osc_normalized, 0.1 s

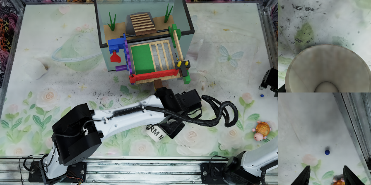R 295 -469 62, 1 0 -100, -49 -87 -1, 57. L 176 -73 45, 4 -4 -100, -69 -72 0, 85. Camera -1 3 844, 34 2 -94, 1 -100 -2

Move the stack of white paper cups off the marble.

[0.000, 0.000, 0.000, 0.000, 0.000, 0.000, -0.19, 0.000, 0.000, 0.000, 0.000, 0.000, 0.000, -0.80]
